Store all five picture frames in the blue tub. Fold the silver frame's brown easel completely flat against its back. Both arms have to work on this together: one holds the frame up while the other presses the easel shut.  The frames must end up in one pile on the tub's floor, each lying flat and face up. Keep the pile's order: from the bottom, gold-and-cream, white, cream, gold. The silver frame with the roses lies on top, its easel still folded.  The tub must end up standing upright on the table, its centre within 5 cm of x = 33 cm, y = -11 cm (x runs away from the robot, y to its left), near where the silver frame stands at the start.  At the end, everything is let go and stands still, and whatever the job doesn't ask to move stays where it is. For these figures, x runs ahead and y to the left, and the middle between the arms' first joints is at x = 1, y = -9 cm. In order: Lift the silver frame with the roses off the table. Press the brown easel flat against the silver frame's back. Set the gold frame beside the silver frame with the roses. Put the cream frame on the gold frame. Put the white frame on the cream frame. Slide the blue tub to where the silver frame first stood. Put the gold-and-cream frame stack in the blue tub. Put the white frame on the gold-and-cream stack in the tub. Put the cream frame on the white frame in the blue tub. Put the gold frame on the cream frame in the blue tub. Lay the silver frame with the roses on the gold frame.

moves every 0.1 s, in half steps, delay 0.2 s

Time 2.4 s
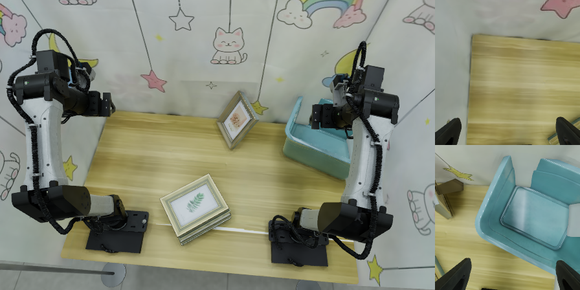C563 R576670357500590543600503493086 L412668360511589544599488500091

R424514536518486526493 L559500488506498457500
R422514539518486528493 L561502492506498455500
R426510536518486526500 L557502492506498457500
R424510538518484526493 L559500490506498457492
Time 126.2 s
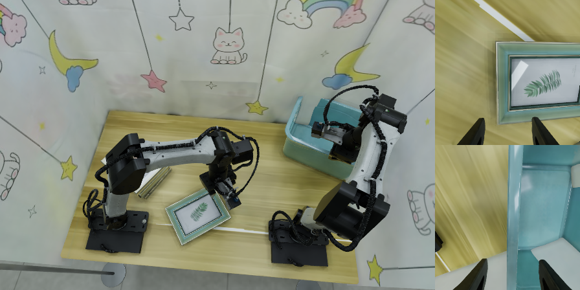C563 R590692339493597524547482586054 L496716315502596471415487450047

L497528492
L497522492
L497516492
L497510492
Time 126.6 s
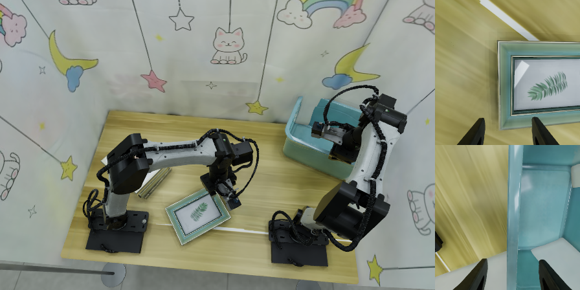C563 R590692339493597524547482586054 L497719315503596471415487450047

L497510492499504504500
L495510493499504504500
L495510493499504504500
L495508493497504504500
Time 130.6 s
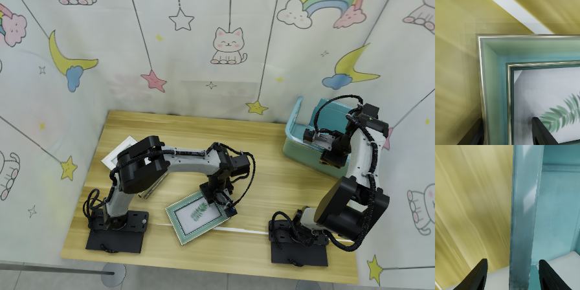C563 R588705341491597523547483587046 L494736312498595470414483452047

L510526503
L510526503
L508526503
R500502500502500498482 L510526503
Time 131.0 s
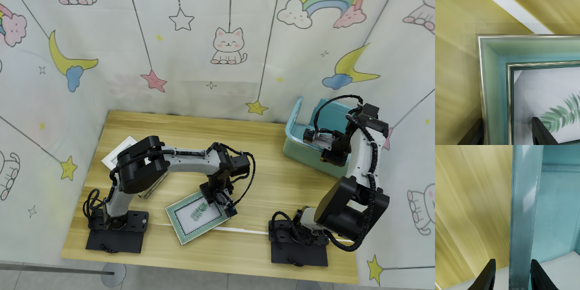C563 R588705341492597524547483587037 L494736312498595470414483452047

R500500500502500498482 L510526503
R502500500500500498490 L510526503
L510526503
L510526503
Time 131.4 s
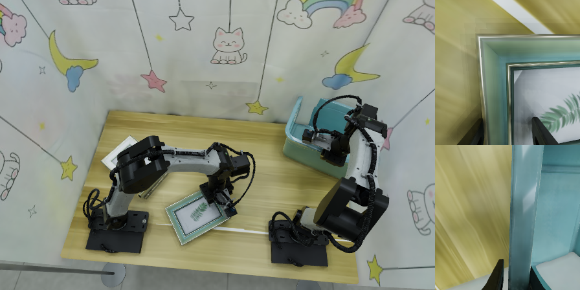C563 R587706341492597524547482587019 L494736312498595470414483452047

L510526503
R502500498500500500481 L510526503501496496486
R500500498500500500481 L510526503501496496486
R499500496498500500488 L508526503501496496477
R499500496498500500488 L504528503502498498483
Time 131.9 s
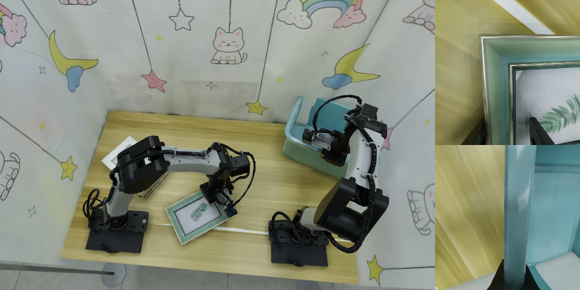C563 R588706341492597525547481587013 L495736312499595470414484452039

R499500496498500500488 L500528502502498500471
L500530502502498500473
L500524502502498500473
L498518502502498500473
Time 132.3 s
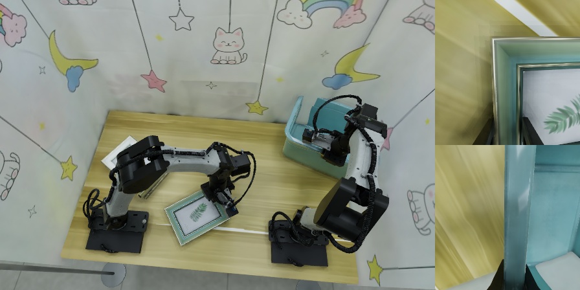C563 R588706341492597525547481586013 L496736313500595470414485452027

L498512502
L500506502
L500502502
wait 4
L498492502
L498484502
L497464504502496500490
L495446509
L488422516502490498490
L481398525502486498490
L474380534501480494490
L466376545503474492490
L468404533501478494490
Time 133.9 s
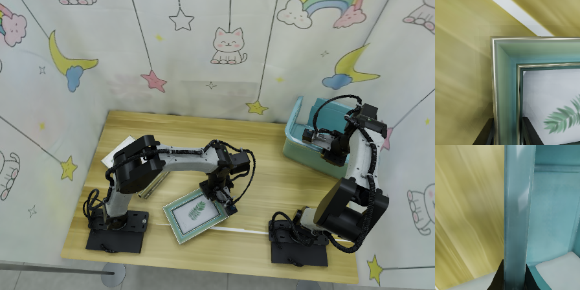C563 R588706341492597525547482586013 L494729315501596472415486450027

L462412531499476496490
L458418534499472496490
L462426531497474496490
L459418538499472494490
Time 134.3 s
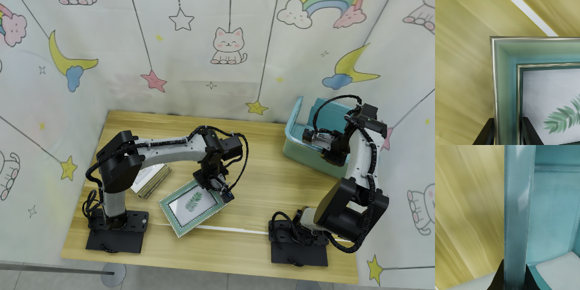C563 R588706341492597525547482586013 L490720321506596474420489441027

L455414538499470494490
L462424529499474494490
L458416536501472492490
L457412538503470492490
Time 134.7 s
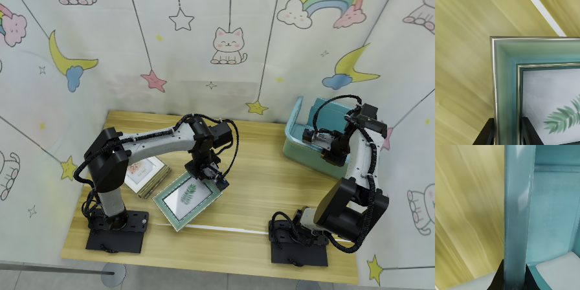C563 R588706341492597525547482586013 L485714327510596476426491433027

L464422531501474492490
L458418536503472490490
L454416536503470490490
L461426527501474492490
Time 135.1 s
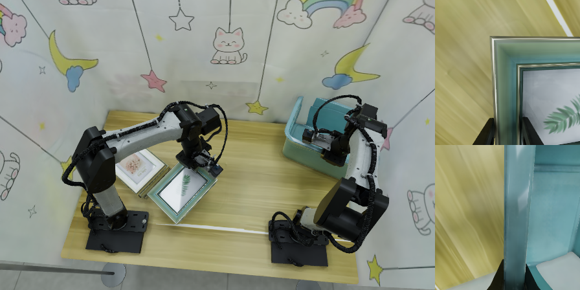C563 R587706341492597524547482586013 L479707333516597479435494424027

L458422532503472490490
L454422530503470490490
L444420536503466490490
L443416538502462488490
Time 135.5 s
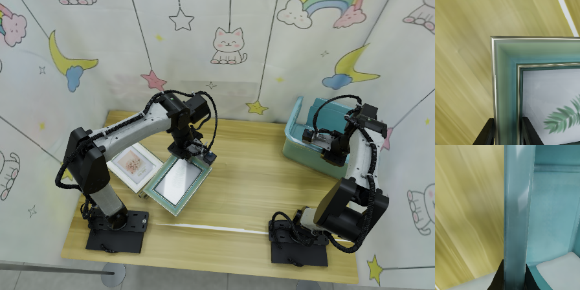C563 R587706341492597524547482586013 L473701340520597483445496417027

L449422529502464488490
L455430522500464488490
L460436516498462488490
L463440513498462488490
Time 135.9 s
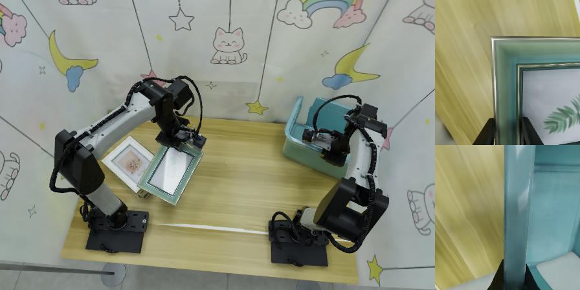C563 R587706341492597524547482586013 L464695347524596489460499408027

L469440510498460488490
L473440508498460488490
L473442508498460486490
L473444508498460486490
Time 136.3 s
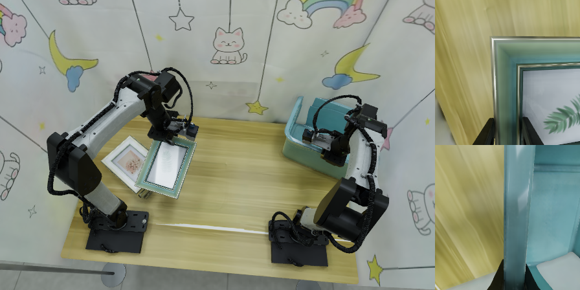C563 R587706341492597524547482586013 L459692350526596492476498403027

L473444508500458486490
L475444505500458486490
L475444505500458486490
L475446507500458486490
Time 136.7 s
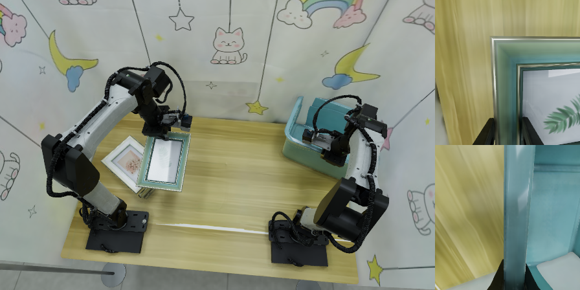C563 R587706341492597524547482586013 L454690353527596495491498400027

R486482498 L475448509502460486490
R471464492 L475448507502460486490
R444464485502494500490 L477448507502462486490
R425470482504490499490 L478448505502464486490
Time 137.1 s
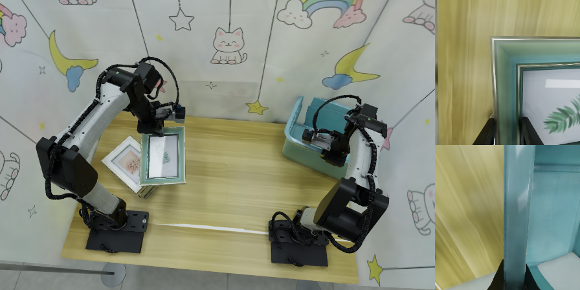C563 R587705340492597523547483587013 L450688355527596499509496400027

R428476490510490499490 L484450504504468485490
R428486504512492498490 L484452502504470485490
R427494514514494498490 L482452502506468485490
R432496523516494498490 L484452502506470485490
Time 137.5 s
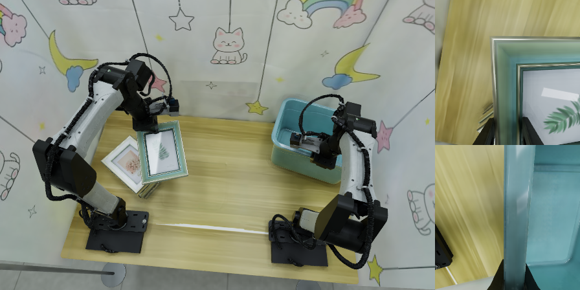C563 R575701334489598517539488591013 L446687357528596502524495403027

R428496532518496500490 L484454504506470485490
R427494540520498499490 L484456504504470485490
R429494546520500501490 L485458506504472487490
R424494549521498503490 L485456506506470487490
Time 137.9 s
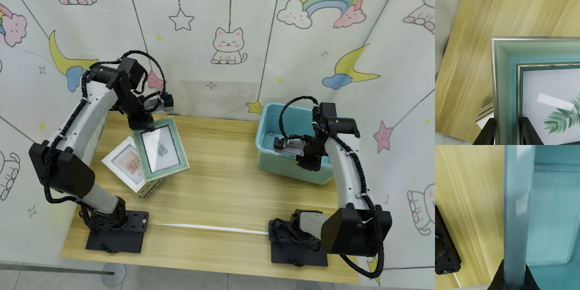C563 R561701332489598514529490595013 L442686358528596506537495407027

R418494553521498503490 L485454506506470487490
R419494555521498505490 L485454506508470487490
R411494558519498508490 L483452508508470487490
R407492555519498508490 L483452510508470487490
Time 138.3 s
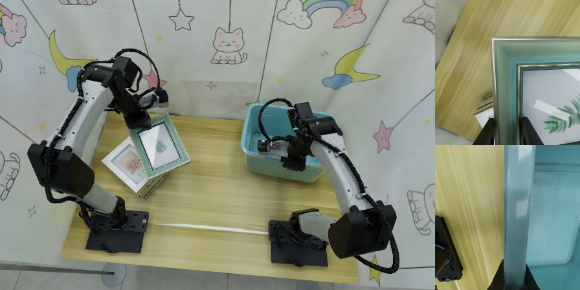C563 R549701332490599514522489597013 L439686359527596507548493412027

R410492552517498508490 L483452510508472487490
R404492549517496510490 L483452510511470488490
R399492548517496510490 L483454510509470489490
R401492546517494510490 L485454510509470489490
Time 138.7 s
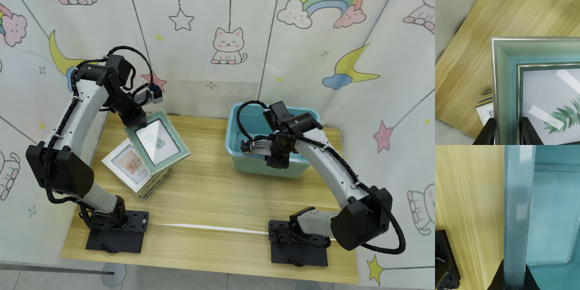C563 R538701334490599514517488598013 L436685361527596510558492419027

R395492544516494512490 L482452513511470488490
R391492543516494514490 L480452513511468488490
R395492542514494514490 L482454513511470490490
R389492541514494514490 L482454513511470490490
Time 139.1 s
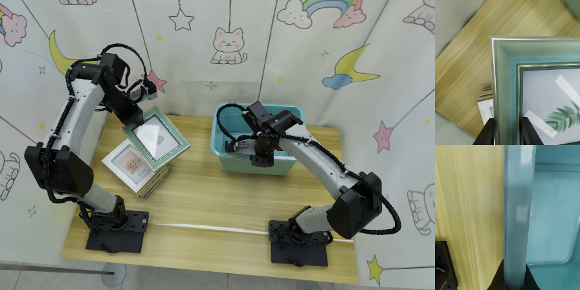C563 R527701334491599514511487599013 L433685362526596512567491426027

R384492540514494514490 L480454515511468490490
R396492536514494516490 L480454515511470492490
R394492535512494517490 L478454515511470492490
R388492535512494517490 L478456517511470492490
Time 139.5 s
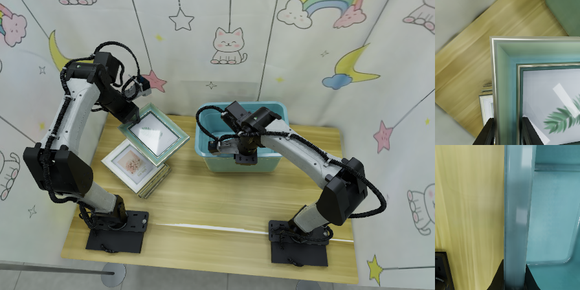C563 R516702335491599513505487599013 L430684363526596514574490434027

R394492537512494517490 L480458515511472492490
R415502530512496517490 L480460515509472493490
R439512528510498517490 L480460517509472493490
R451512529510500517490 L480462517509474495490
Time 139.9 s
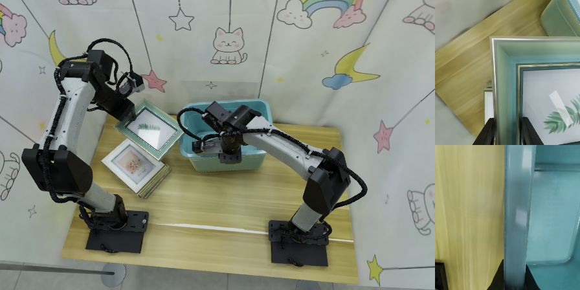C563 R504702337489599513500487599013 L427683365524595517581490443027

R453512528510500515490 L482464515509474495490
R459510524510500515540 L489470512507482495490
R464510521508500515540 L493470511509486495490
R470508518508500515530 L495470511509490495490
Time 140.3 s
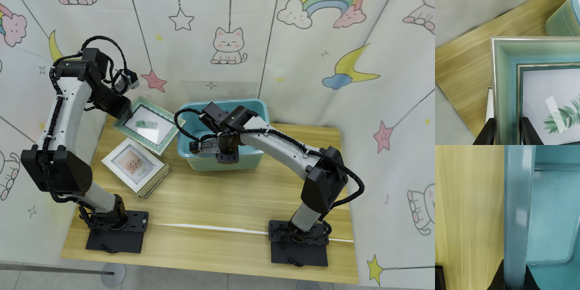C563 R503702337489598514500486599022 L425681366522595520587490451027

R476510517508500513500 L497470510509490495490
R482478515510500513500 L497470510509492495490
R485444512510500515500 L497470510509492495490
R485428512510500517500 L497470510509492495490
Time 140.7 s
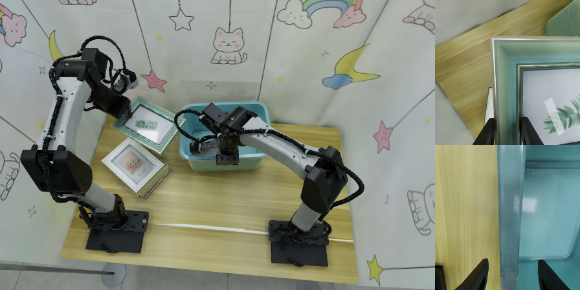C563 R503703336490599513500487599052 L425681366522595520587490452027

R499410508513500520500 L497470510509492495490
R514408502513500520500 L497470510509492495490
R520418499513500518500 L497470510509492495490
R537436505517500524500 L497470510509492495490
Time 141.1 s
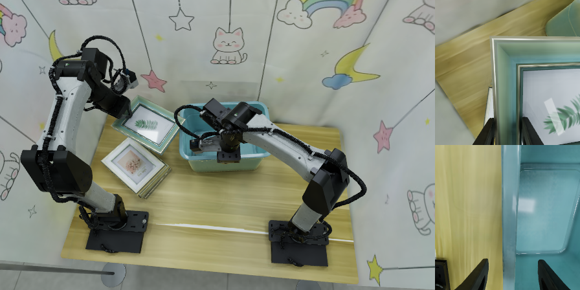C563 R504696336488598514500485599052 L425681366522595520587490452027

R551456505520500528500 L499476508509494495490
R565470503522500531500 L502484502505496495490
R561478504525498533500 L504490499
R552480509525496537500 L506490499
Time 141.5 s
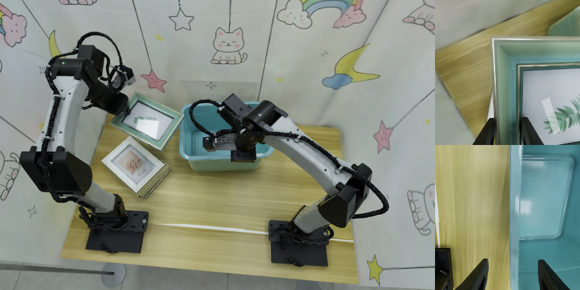C563 R518687332484597520503480598052 L424679367522595523589491455027

R545482516527494539500 L506490499
R543480520529492538500 L506490499
R543478520533490538500 L506490499
R537476521533488536500 L506490499503502496490
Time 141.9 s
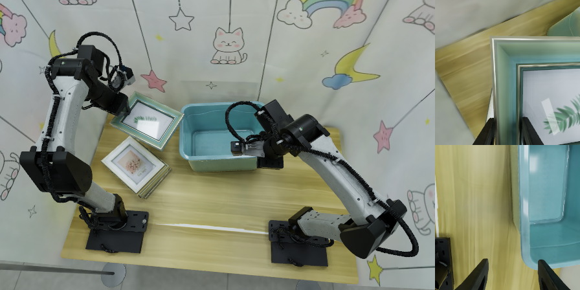C563 R531686329477594525508476597052 L424679367522595523589490455027

R517478524530486530500 L506490499
R507478525528484529500 L506490499
R505482524526484525500 L506492497
R509484523525486523500 L504494497
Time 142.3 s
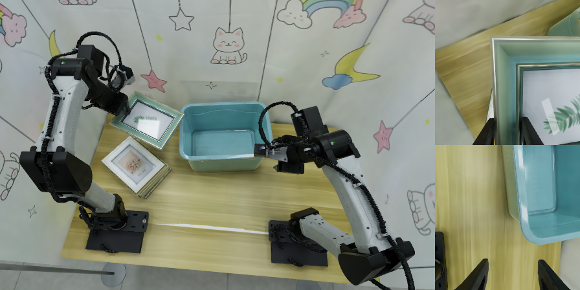C563 R542685328468589533512469594052 L424679368522595524589490455027

R507482519525486521500 L504494497
R502484516523486519500 L504494497
R500486516521488517500 L506494497
R498488516518488516500 L506494497
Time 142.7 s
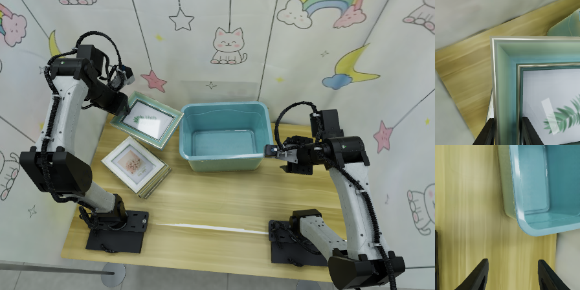C563 R547684328461584537513465593052 L424679368522595524589490456027

R498488516518490514500 L506494497
R500490518518490514500 L504494497
R500490518518492514500 L504494497
R496490519516492512500 L504494497
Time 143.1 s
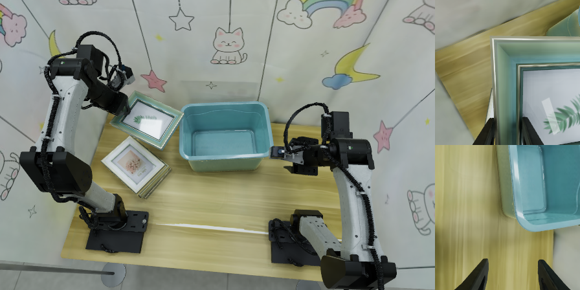C563 R549683328458582539512463592052 L424679368523594524589490456027

R491490519516492512500 L504494497
R487490520515494510500 L504494497
R489490522515496510500 L504494497
R491492521513496510500 L502494498
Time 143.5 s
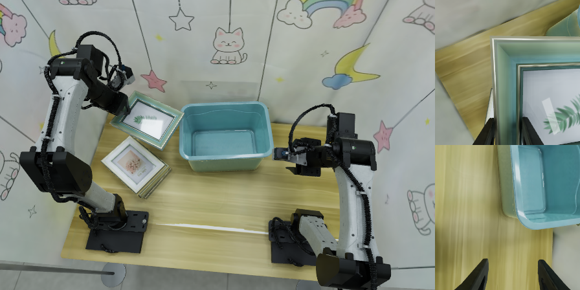C563 R550683327456581539511462592052 L424678368523594524589489456027

R491492521513496508500 L502496498
R491492523513498508500 L500496498
R491492523513498508500 L500496498
R491492523513498508500
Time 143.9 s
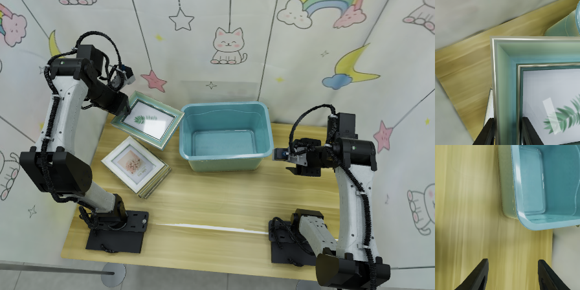C563 R550683327456581539511462592052 L425678367524594524589489455027

R491492523513498508500
R491492523513498508500
R491492523513498508500
R491492523513498508500
R491492523513498508500
R493492523513498508500
R495490523515500506500
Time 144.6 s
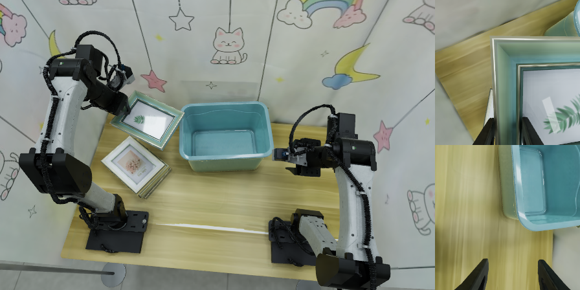C563 R550683327455581538511463592052 L425678367524594525589489455027

R499490522514500502500
R499490520512500500500
R501490520510500501500
R500492518510500501500
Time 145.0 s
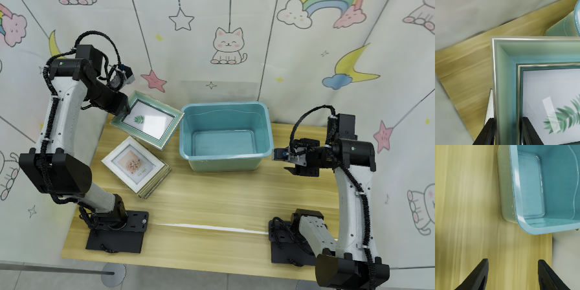C563 R549683327453579539512461591052 L425678367524594525589489455027

R500492518510500501500
R500492518510500501500 L510502499500498500490
R500492518510500499500 L520502497500496500490
R500492518510500499500 L540502495500490500490
R502494516508500499500 L555504491498486500490
R502494514506500499500 L571508490498478500490
R502494512506500499500 L576512496498470502490
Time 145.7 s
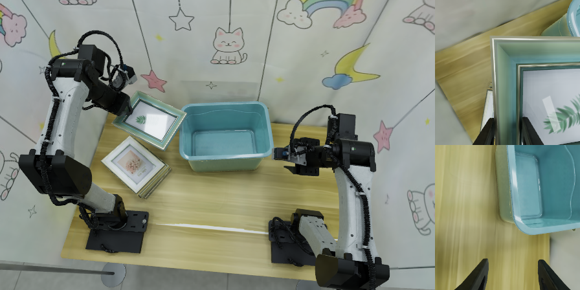C563 R549683328452578541512460591052 L430677365525594524588488454027

R502496512506500499500 L551512505500472502490
R502494512506500499500 L552510511502468502490
R500494512506500499500 L556510513503464504490
R502496512506500499500 L554510513504468503490
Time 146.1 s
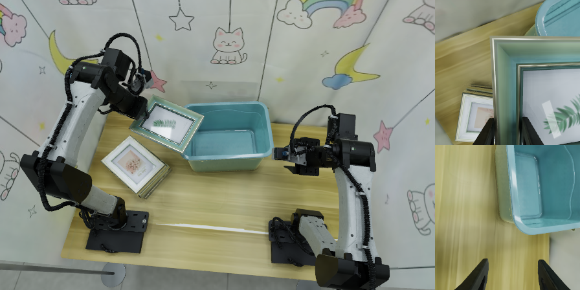C563 R549683328452578541512460591052 L441677362525594523591486460027

R502494512506500499500 L566510511504468503490
R502496512506500499500 L567510517506464503490
R502494512506500499500 L558510523506466503490
R502496512506500499500 L570510525506466501490
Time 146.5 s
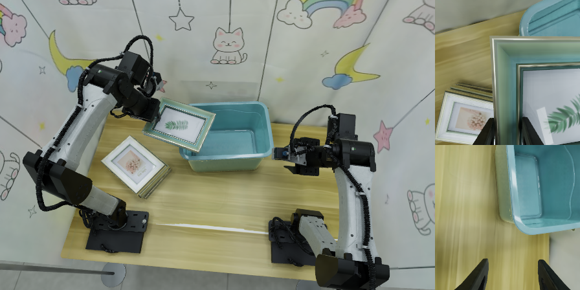C563 R549683328453578541512460591052 L452677359522595524594486469027

R502496512506500499500 L577510530506464501490
R502494512506500499500 L569506535510466503490
R502496512506500499500 L579506530510466501490
R502496512506500499500 L579508530510464501490
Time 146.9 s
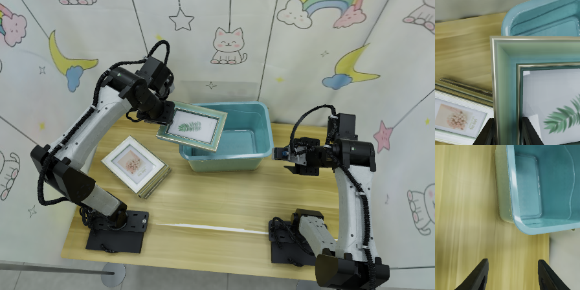C563 R549683328453578541512460591052 L464678357519595523596486477027

R500494512506500499500 L569506531512466500490
R502494512506500499500 L574516528510466501490
R502496512506500499500 L578522526510464501490
R502494512506500499500 L565518530510470503490
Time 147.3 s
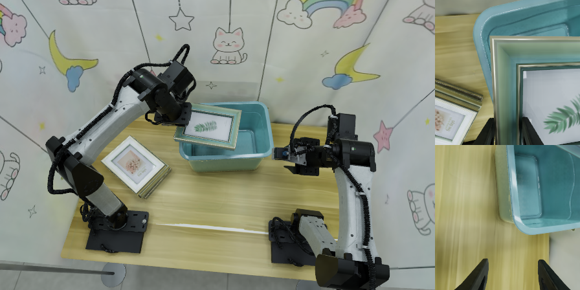C563 R549683328453578541512460591052 L475679355517596524598486486027

R502496512506500499500 L562536528510472501490
R502496512506500499500 L559548530510472501490
R502494512506500499500 L553570531508474501490
R500496512506500499500 L548594530506478503490
